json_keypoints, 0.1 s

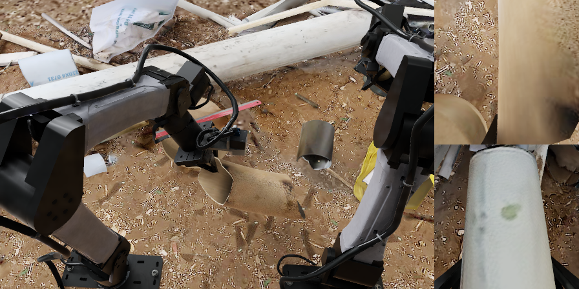R 487 -395 104, 39 -52 -76, -78 -62 3, 81. L 216 30 88, -13 -47 -87, -98 16 6, 12. Camera -125 2 699, 54 3 -84, 6 -100 0
{"right": {"points": [440.1, -332.6, 195.2, 526.4, -363.7, 102.8, 447.3, -426.9, 105.7]}, "left": {"points": [232.5, 86.6, 192.9, 200.6, 32.8, 89.2, 232.0, 27.6, 87.2]}}

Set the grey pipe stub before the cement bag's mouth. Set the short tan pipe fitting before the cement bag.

{"right": {"points": [426.8, -316.7, 186.5, 509.8, -338.6, 93.6, 456.5, -398.1, 94.4]}, "left": {"points": [233.7, 45.2, 188.6, 202.9, -10.2, 86.2, 222.8, -13.4, 83.9]}}
